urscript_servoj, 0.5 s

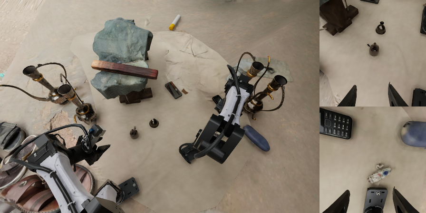R joints -62 63 48 -71 12 17, 50 -397 113, -15 -17 -97, -97 -17 18, 62. L joints 20 65 53 -80 46 92, 189 171 179, 22 -68 -70, -94 -33 2, 45. Camera -78 51 823, 42 -23 -88, -48 -88 0
servoj([-1.0834, 1.1029, 0.8368, -1.2314, 0.2175, 0.2980]) # right
rq_move(82) # right
servoj([0.3514, 1.1429, 0.9225, -1.3892, 0.7987, 1.5988]) # left
rq_move(131) # left

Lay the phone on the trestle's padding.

servoj([-0.8802, 1.6181, 1.1680, -1.2523, 0.2291, -0.2396]) # right
rq_move(83) # right
rq_move(130) # left
